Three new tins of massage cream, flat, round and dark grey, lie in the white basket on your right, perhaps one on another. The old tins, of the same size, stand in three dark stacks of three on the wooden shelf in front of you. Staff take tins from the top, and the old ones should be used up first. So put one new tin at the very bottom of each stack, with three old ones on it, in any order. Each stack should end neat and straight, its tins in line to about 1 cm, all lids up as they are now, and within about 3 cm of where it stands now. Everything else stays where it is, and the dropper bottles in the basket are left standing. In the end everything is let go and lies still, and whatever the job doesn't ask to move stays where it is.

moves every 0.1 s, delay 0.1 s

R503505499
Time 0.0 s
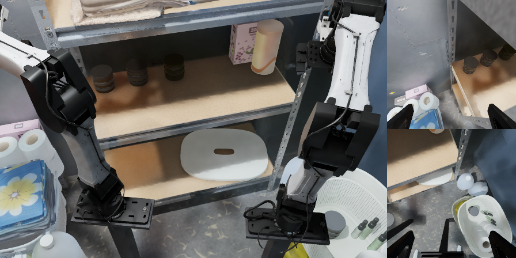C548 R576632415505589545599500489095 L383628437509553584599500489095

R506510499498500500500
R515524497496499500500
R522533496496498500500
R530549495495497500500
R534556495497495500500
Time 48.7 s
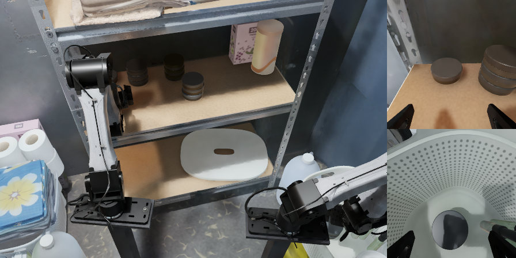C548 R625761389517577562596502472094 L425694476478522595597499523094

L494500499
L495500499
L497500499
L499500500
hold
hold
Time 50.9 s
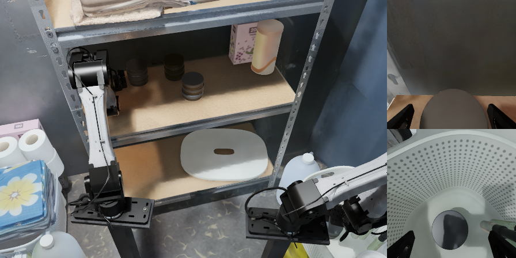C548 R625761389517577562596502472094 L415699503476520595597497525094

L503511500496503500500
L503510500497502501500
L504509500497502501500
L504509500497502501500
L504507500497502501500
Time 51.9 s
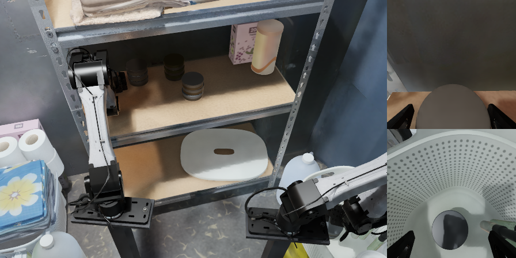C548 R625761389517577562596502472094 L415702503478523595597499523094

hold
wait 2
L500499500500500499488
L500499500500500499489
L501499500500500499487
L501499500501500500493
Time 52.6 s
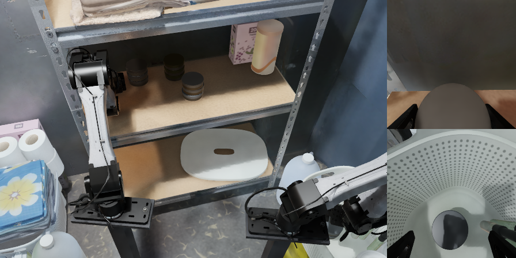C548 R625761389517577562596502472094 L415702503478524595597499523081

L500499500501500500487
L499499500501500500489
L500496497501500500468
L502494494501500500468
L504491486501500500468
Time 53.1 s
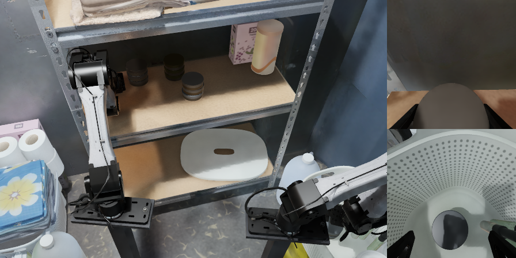C548 R625761389517577562596502472094 L415702503478524595597499523078

L506488479
L508486469
L510485464
L512480454
L515474448
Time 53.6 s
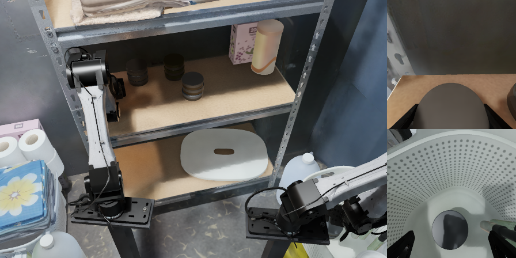C548 R625761389517577562596502472094 L418702490478527594597499523078

L520460451504501501490
L523446458506502501490
L534435474508507501490
L543436483508510501490
L554451492504514500490
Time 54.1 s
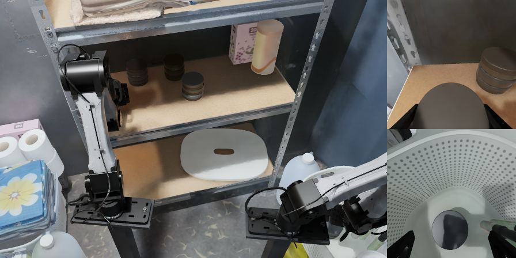C548 R625761389517577562596502472094 L429685475484523596599499516078

L560466495500516500490
L563475500497517500490
L564477503496518500490
L564474509498519500490
L564469512500520500490
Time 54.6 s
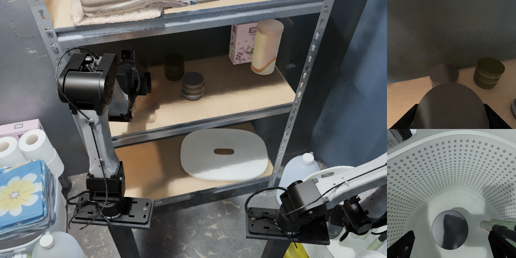C548 R625761389517577562596502472094 L455674475508524597600498492078

L565470513501520500490
L566471512501521500490
L568475512501521501490
L569483512500522501490
L564505510499520501490
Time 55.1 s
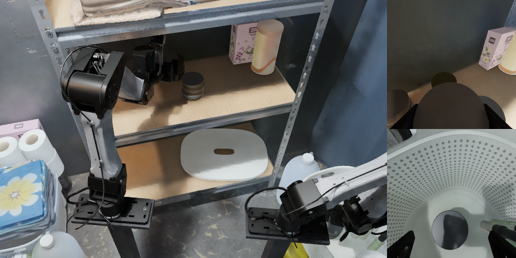C548 R625761389517577562596502472094 L483663481535521591594497465078

L557524508498518502490
L538532503499512502490
L524525503502508501490
L512505503506504499490
L506492504509503498490
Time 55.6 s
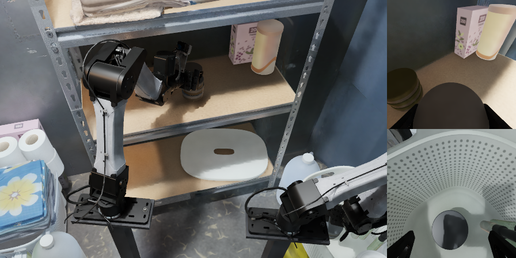C548 R625761389517577562596502472094 L498680481548531582587496450078

L503485504509502498490
L502485503508501498490
L502487501506501499490
L501489501505501499490
L501490501504501499490
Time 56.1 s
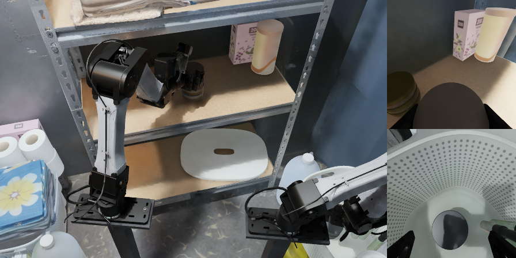C548 R625761389517577562596502472094 L499678482550527583586497449078

L501491501504501499490
L501492500504500500490
L500494500503500500490
L500497500
hold
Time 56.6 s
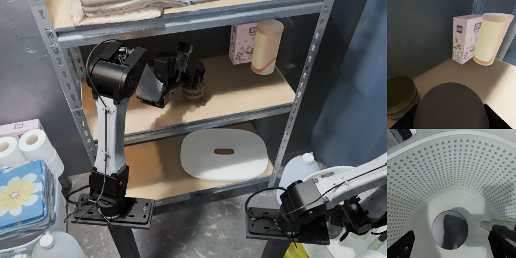C548 R625761389517577562596502472094 L500676482550523583586498449078

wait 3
L499505499
L498509498
L498515498
L499521499
L499522499
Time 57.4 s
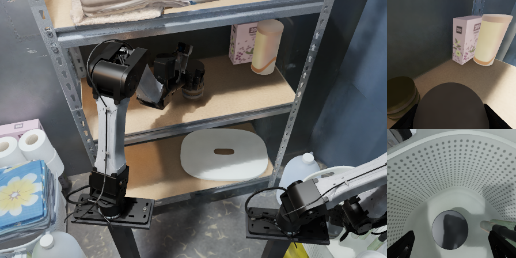C548 R625761389517577562596502472094 L499678482551522583586498449078

L499519500
L499513500
L500509501
L500506500
L499505500
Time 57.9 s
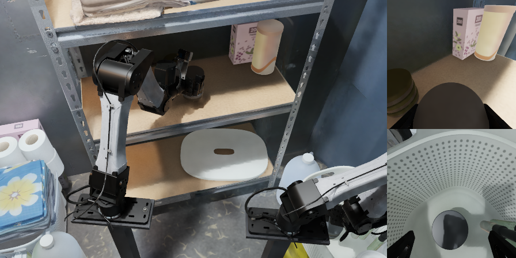C548 R625761389517577562596502472094 L499682482550523583586498449078

L499504499499500501505
L499505499
L499506499498500501507
L499506499
L499506499
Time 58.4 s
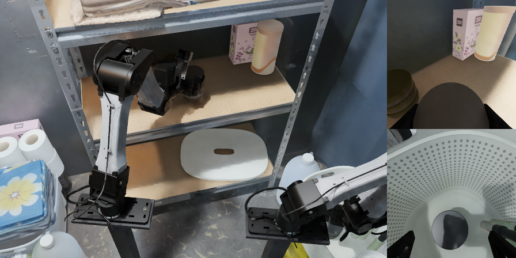C548 R625761389517577562596502472094 L499682482551522583586498448078

L499506499
L499506500498500500514
L500505500498500500508
R500504500 L500504500499500500513
R500509500 L500503500499500500506
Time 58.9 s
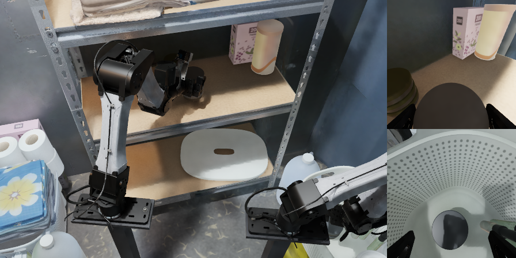C548 R625761389517577562596502472094 L499683482550523583586498448090

R499522500 L500505500499500500505
R497533500 L499508499
R497538500 L499517499500500499500
R499537501 L499523498502500499500
R501530501 L499529498503500498500
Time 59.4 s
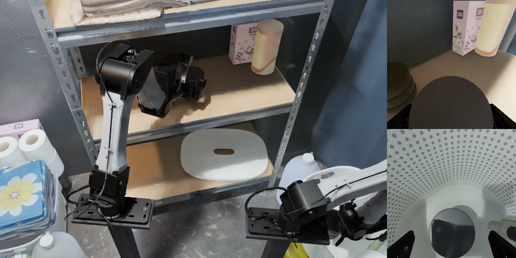C548 R624773388515577562596503472094 L499690481550526583586498449094

R503525502 L499529498505500498500
R503518502 L500518502506500497500
R502515501 L501509504507500497500
R500511501 L502497506507500497500
R499508501 L502494507506500497500
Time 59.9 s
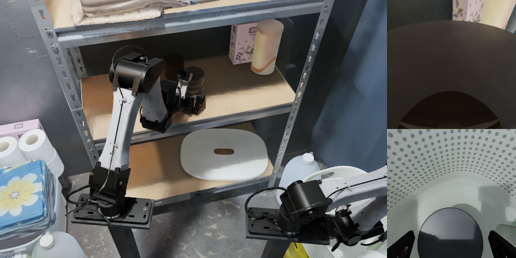C548 R625781389516577562596502472094 L499702480550525583586499448094

R499505500 L502496506504500497500
R499503500 L501496505502500498500
R499502500 L501497503
R499502500 L500497503
R499502500 L500497503
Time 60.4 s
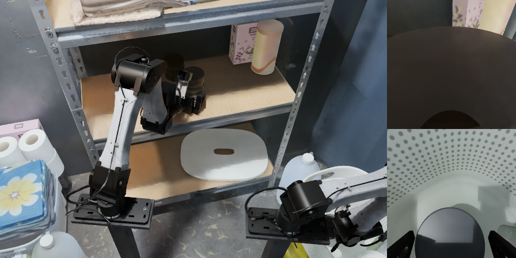C548 R625782389517577562596502472094 L499702480551522583586499448094

R498502500 L501497503
R499502500 L500497503
L500498503
hold
hold
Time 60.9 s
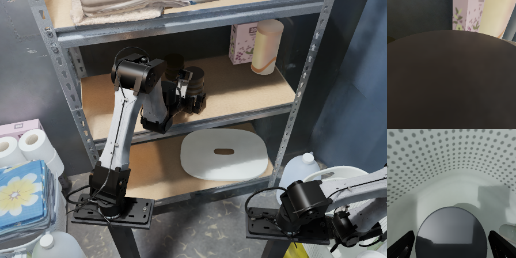C548 R624782389517577562596502472094 L499701481551521583586499448094

hold
hold
hold
hold
hold
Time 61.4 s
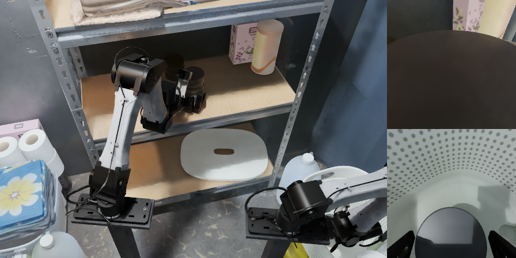C548 R624782389517576562596502472094 L499701481551522583586498448094

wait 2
R499500500500500500490 L500500500501499500492
R499500500500500500490 L501500500501499500492
R499500500500500500486 L500499500501499500489
R499500500500500500491 L501499500501500500493
R499500500500500500487 L501499500501500500490
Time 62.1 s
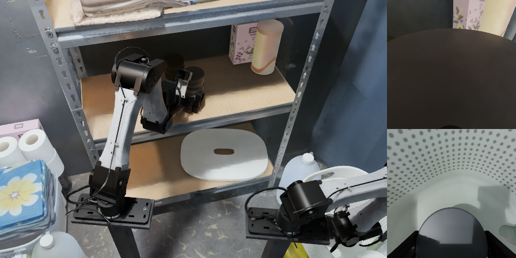C548 R624782389517576562596502472079 L499702481551522583586498449081

R499500500500500500488 L501499500501500500493
R499500500500500500489 L501499499500500500489
R499500500500500500489 L501500499500500500490
R499496500 L501500500500500500490
R499493500
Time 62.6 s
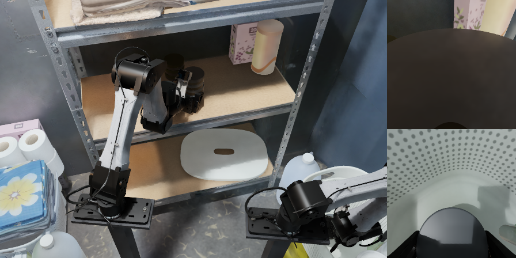C548 R624782389517576562596502472078 L499702481550522584586498449078

R500483500 L500495500
R504472501 L500491500
R509454502 L500478500
R516440504501500496490 L500466500
R515429506501500496490 L495447498501499499490
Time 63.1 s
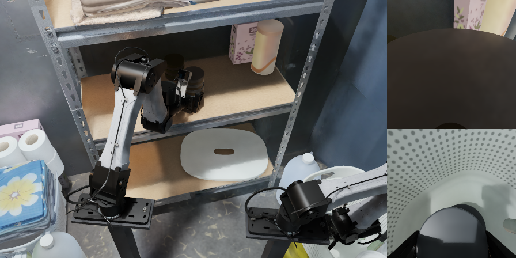C548 R621772388515577562596504472078 L499701481550524583586498449078

R510425506501499497490 L491428498503497499490
R497427512500497499490 L479418496506493498490
R488431518500496500490 L466419495506489498490
R476437527500494502490 L447437492504484499490
R469442531499493503490 L435455490502480499490
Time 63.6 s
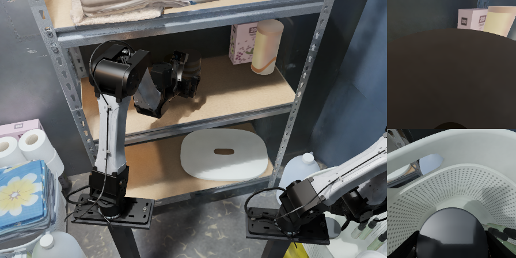C548 R620743394515576564598499478078 L492677479544522587589498455078

R465447536499493503490 L428470490501478500490
R462450538499493503490 L426475491502477500490
R461453539499493502490 L426477493503477500490
R459455539498494503490 L426476494505476499490
R457457539498494503490 L426478495506476499490
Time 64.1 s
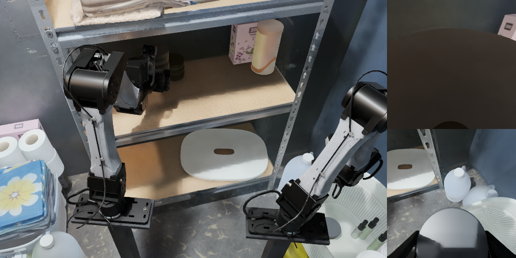C548 R603722413503575566600499496078 L463675477517527595598499483078

R456459540497495503490 L427480494507476500490
R456459542497496502490 L427484495507477500490
R458458545498497501490 L428486495508477501490
R457457544498500500490 L433495497509478501490
R456456542499502500490 L439508498509480501490
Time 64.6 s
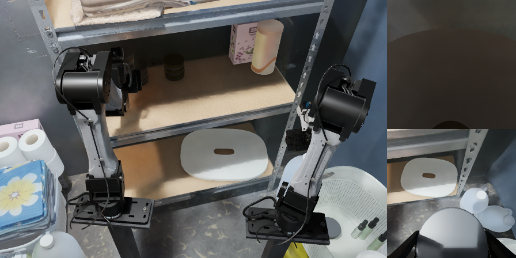C548 R581708432491577564599501512078 L434677476488527595599499513078

R455454541499505500490 L453518499508484501490
R456451540500507500490 L465517499509488502490
R463453537501509499490 L479502502511493502490
R469456532501510499490 L488489504513496503490
R482466522501510499490 L492479504514497503490
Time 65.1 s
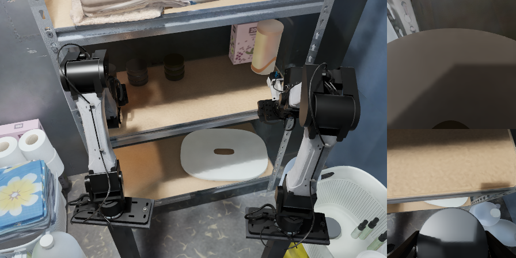C548 R559694449489578562599502514078 L422695475475532591597500526078

R491474516501509499490 L493477504513498503490
R501484508501507499490 L494477503511498502490
R505488506501505499490 L494478502510498502490
R506488506502504499490 L494479502509498502490
R505487508503503499490 L495480501508498502490
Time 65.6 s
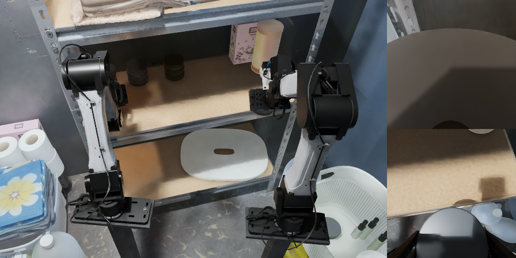C548 R556691450492579560600503509078 L422694476475527593596500526078

R505485510504502498490 L495481501507498501490
R504484511505502498490 L495481501507498501490
R504486510505502499490 L495482501507498501490
R503491505503501499490 L496484501506498501490
R502494503 L498488500504499501490
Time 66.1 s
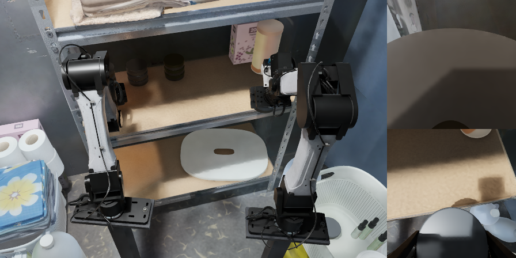C548 R557689452495579562600501507078 L421691476473523594596499528078

R501494503 L499491500
R500494502 L500494500
R500495502 L500495501
R500496501 L500496501
R500496501
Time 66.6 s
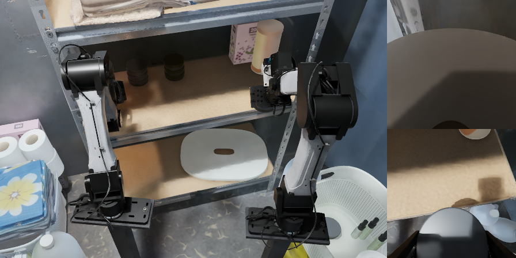C548 R557689452495578562600501507078 L421689476473521594596499528078

R500496501
R500497501
R500498501
hold
hold
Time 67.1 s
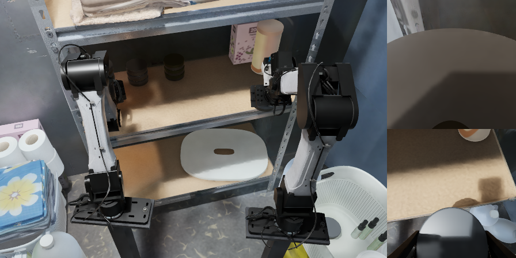C548 R557687453495577563600501507078 L420689476472520594596499528078

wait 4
R495499502500498500490 L500504503
R490499505500496500490 L499506505
R475498511500491500490 L496513512
R461499515499485500490 L494521519
R443504520497478500490 L492529525
R433509520495474500490 L492532527
R426513519493472499490 L492525526
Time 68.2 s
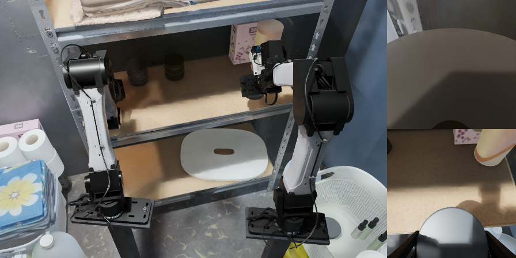C548 R543681464484573566597499524078 L418694483471521594596499529078

R423514517493471499490 L493519525
R424520515493470499490 L496520518
R426526514492470498490 L498524513497501499490
R431537512492470498490 L500528506495501499490
R435544510492470497490 L501529503495501499490
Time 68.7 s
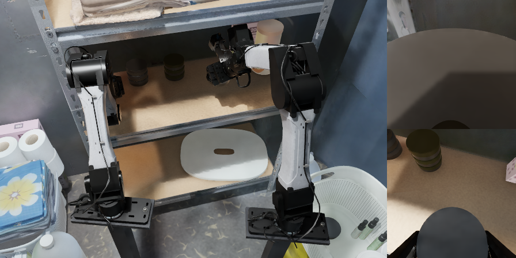C548 R514681478463573557583498556078 L416697491471518594596498530078

R445549505492472498490 L501526501496501499490
R453549501492475498490 L501524501496501499490
R464547497492480498490 L501519500497501499490
R471545494492483498490 L501514501
R479543491492488499490 L501513501
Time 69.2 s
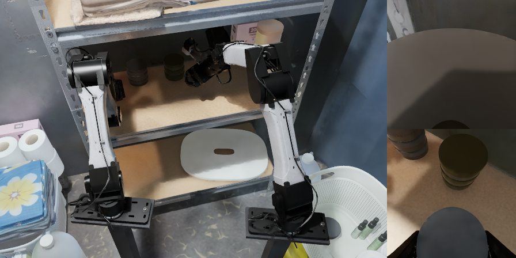C548 R497691486451574545565497576078 L416700490471521594596499530078

R485543489492491499490 L501513501
R491541486492493499490 L502513501498501500506
R492537488493495499490 L502512501
R493531489494496500490 L501508500
R493528490495496500490 L501508499
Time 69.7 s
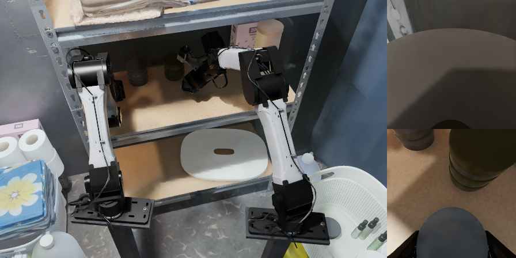C548 R495699486450576541562498579078 L416701491472520594596499529078

R493526489495496500490 L501509498498500499508
R493526489495496500490 L501509498
R494526488494496500514 L501509498497500499514
R494527487494496500500 L501510498497500499500
R494528486493497500514 L501509497498500499508
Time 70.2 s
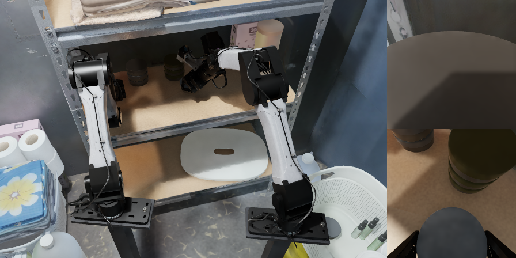C548 R495698487449575543561497579091 L416701492472519594596499529091

R495528486493497500500 L501507497
R498522485493497499500 L501505497
R501510487494498499500 L501503497
R511486488496501499500 L502500494498500500500
R518468487497504499500 L503496492499500500500
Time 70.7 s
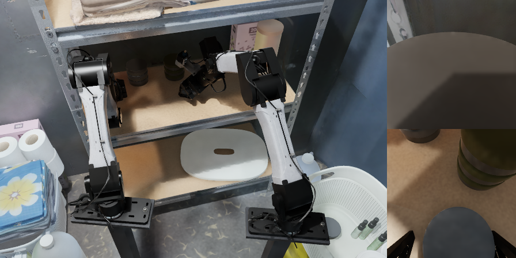C548 R494703484448577538559501580094 L416701492472518594596499529091

R538457481498511500500 L505493485
R553445479500519500500 L507490480500500500500
R568446480502527500500 L510486473
R576453485504532499500 L512482470
R580469484503535499500 L514472464
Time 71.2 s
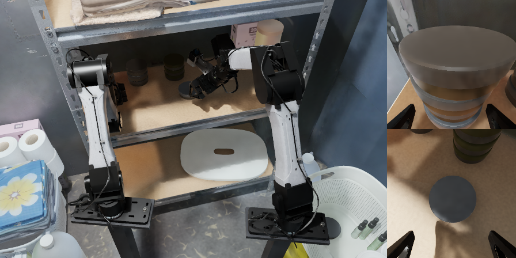C548 R510692471456579542573504569094 L417701483472521594596499529091

R581480481502536498500 L515463462
R583485479502537498500 L522449467505500501500
R584486478502538498500 L526438474507499502500
R583485477504538499500 L542448488507498502500
R582485476506538499500 L555467497505496502500
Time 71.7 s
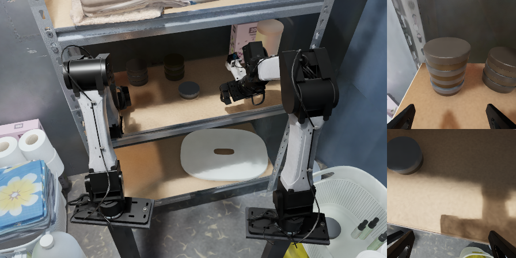C548 R539691458479582553594503533094 L427686471475518595597499526091

R573487477507535499500 L559499508500493500500
R565488480508531499500 L552517514497490500500
R548487488508524499500 L534520518498486500500
R537488493508518499500 L521522515498485500500
R523487499507512499500 L509515508498486500500
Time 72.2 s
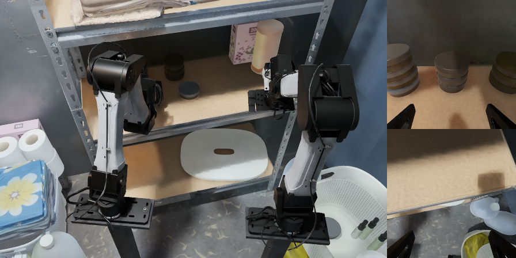C548 R559691448498580560600502501094 L454691477474519595596500527091

R516487501506508499500 L503509505499489500500
R512487502505507499500 L500504502500491500500
R511488501504506499500 L500502500500493500500
R511488501504505499500 L499501499500495500500
R511488500504505499500 L499498498500497500500
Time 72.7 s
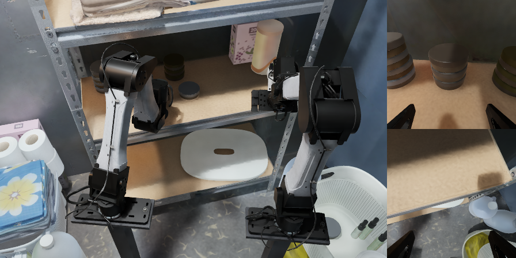C548 R561690448500579561600502498094 L455695479466520592594500534091

R509490500503504499500 L499497499
R506495500501503499500 L499497499
R502500500 L499497499
R501502500 L499496499
L500496499
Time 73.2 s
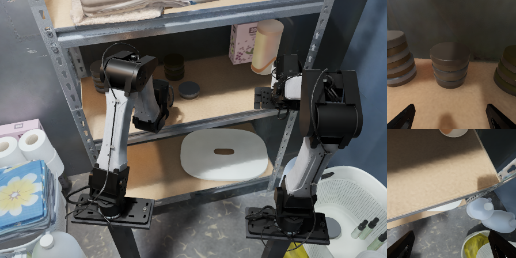C548 R563687448503577564600501494094 L455695479465521591593500536091

L501496500
L501495500
L500495501
L500495501
L500495501
L500495501
L499497504
L497499507
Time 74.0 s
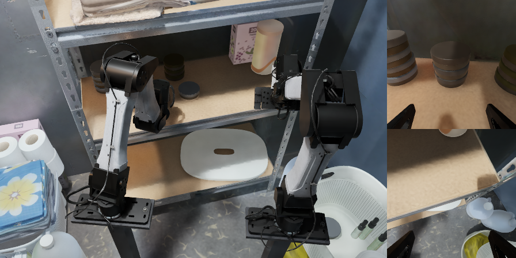C548 R563687448503577563600501494094 L455695479464521591593500537091

L494503516
L491509522
R500498501 L484519531
R500498501 L481531535495501502500
L483534533493502502500
